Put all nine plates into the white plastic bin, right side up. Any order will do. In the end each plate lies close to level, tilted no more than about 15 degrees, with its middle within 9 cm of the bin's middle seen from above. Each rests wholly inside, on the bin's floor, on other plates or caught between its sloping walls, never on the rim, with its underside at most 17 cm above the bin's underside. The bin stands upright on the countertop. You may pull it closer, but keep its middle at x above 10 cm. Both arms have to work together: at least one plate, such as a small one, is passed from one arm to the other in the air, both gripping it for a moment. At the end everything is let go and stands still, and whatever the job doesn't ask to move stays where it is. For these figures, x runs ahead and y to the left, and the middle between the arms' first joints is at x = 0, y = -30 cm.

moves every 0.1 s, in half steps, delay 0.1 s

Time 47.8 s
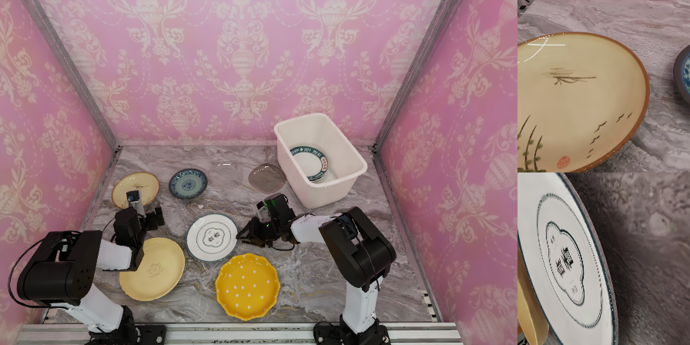C552 R486715347420560505559580495028 L404706374485539591599503516093

R488518510504506503500
R486520510502506500494
R486522510500506498494
R484516511500508498493
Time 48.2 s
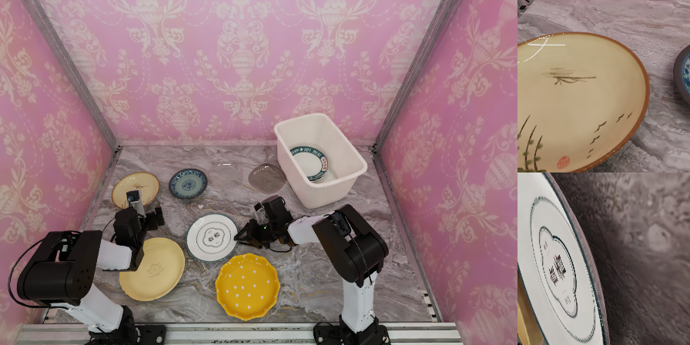C552 R484718347419559505558581496024 L404706374485539591599503516093

R480508513500508498500
R483504513500508498500
R489504514500506498500
R495504515500506498481
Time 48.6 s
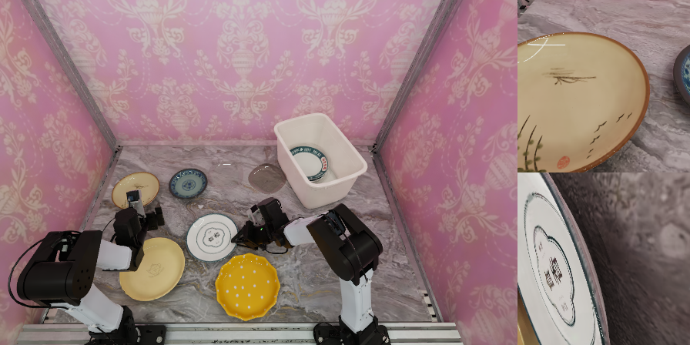C552 R481719346419559504558581497019 L404706374485539591599503516093

R499504516500508498481
R500504514500508498492
R506512509497508493493
R506514509497508493493
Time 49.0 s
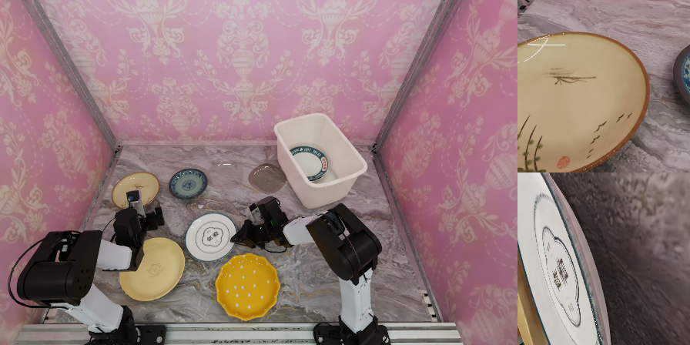C552 R479718347418556504556583497007 L404706374485539591599503516093

R506492511498508500493
R506472511497508506493
R511450508496508510493
R511428506498508514493
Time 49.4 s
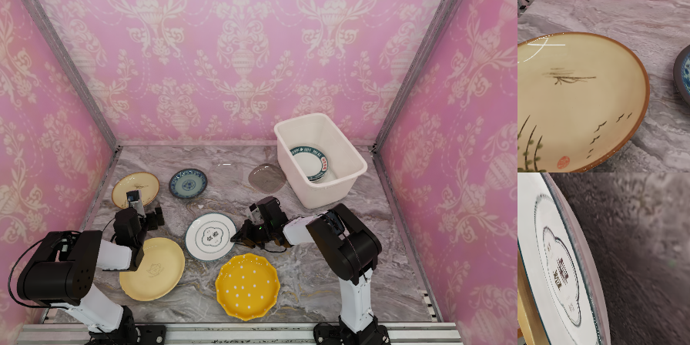C552 R479717347417556504556583495007 L404706374485539591599503516093

R524396514498516510493
R534366528503522509493
R532346548512524512493
R526340559519522518493
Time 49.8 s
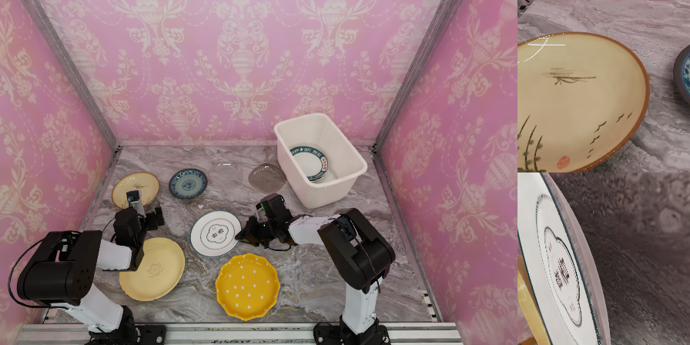C552 R484711347420560509558580485007 L404706374485539591599503516093

R509372550519514518493
R500404533517506517493
R493426517514500515493
R490430512513496517493
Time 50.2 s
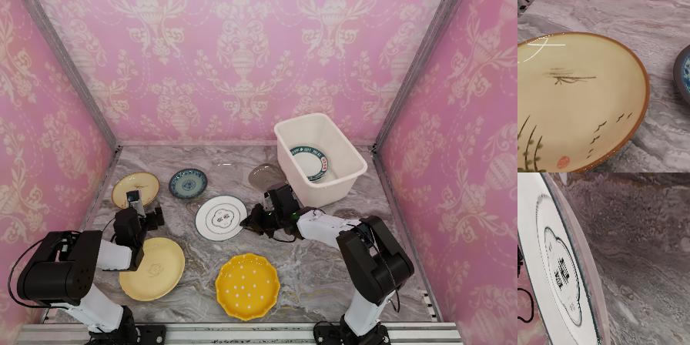C552 R488702353422560518557580482007 L404706374485539591599503516093

R487426514517496517493
R485422518519496520493
R485424518519496520493
R485436516515496517493
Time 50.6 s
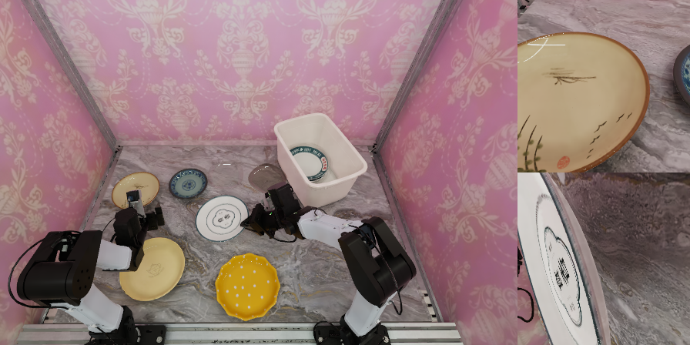C552 R488700353422559518556580482007 L404706374485539591599503516093

R488460510512496512493
R493486503505496507493
R498504498
R503510496
